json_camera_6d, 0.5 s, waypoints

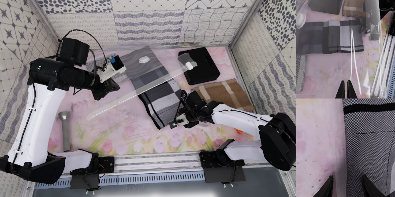R 171 107 866, -32 26 91, -41 -90 11, 43. L -116 -41 604, 59 13 80, 43 78 -45, 3. Camera 842, -1 -48 -88
{"right": {"position": [0.171, 0.107, 0.866], "rotation": [-0.853, 0.342, -0.394, -0.414, -0.904, 0.112], "gripper": 0.043}, "left": {"position": [-0.116, -0.041, 0.604], "rotation": [0.680, -0.609, -0.409, 0.434, 0.783, -0.446], "gripper": 0.003}}

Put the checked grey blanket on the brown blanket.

{"right": {"position": [0.159, 0.095, 0.870], "rotation": [-0.820, 0.392, -0.416, -0.443, -0.896, 0.028], "gripper": 0.044}, "left": {"position": [-0.116, -0.041, 0.605], "rotation": [0.679, -0.610, -0.409, 0.433, 0.782, -0.447], "gripper": 0.000}}
